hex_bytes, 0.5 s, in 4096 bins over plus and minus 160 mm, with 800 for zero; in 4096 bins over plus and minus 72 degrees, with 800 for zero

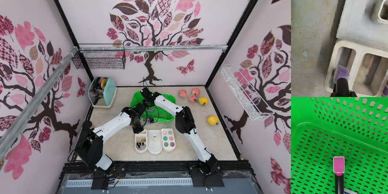R 14 816 609, -10 88 47, 98 0 21, 35. L -48 780 364, 18 98 11, 29 5 -96, 14. Camera 887, -1 76 64, 100 1 0

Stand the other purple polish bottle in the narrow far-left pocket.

8667FC9027EE7F580D9F68077ED8957E97DE7FAFFF
